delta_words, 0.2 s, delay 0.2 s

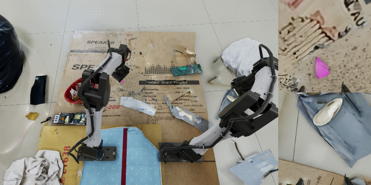R 509 689 298, 12 99 3, 30 -1 -95, 45. L -118 792 444, -5 100 3, 61 1 79, 40. Camera 834, -1 92 40, 100 1 0

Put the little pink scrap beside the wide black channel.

R right 0 tipaway 0 open 1 L right 2 down 29 near 2 tipnear 2 tipright 1 open 1
